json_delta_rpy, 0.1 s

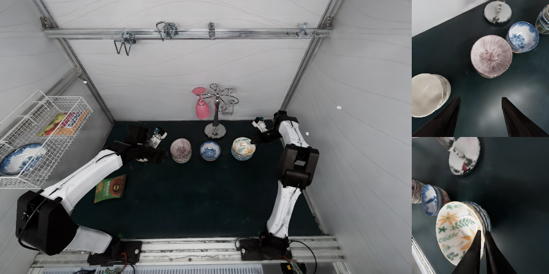R 480 -332 104, 27 50 -82, 33 -85 -41, 10. L 373 148 166, 50 -33 -80, -54 -84 2, 70. Camera -62 -61 798, 64 -1 -76, -1 -100 0

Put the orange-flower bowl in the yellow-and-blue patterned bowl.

{"right": {"position": {"x": -0.2, "y": 0.2, "z": 0.4}, "rotation": {"roll": 0.1, "pitch": -0.1, "yaw": 0.0}, "grip": 0.30}, "left": {"rotation": {"roll": 0.1, "pitch": 0.2, "yaw": 0.1}, "grip": 0.76}}
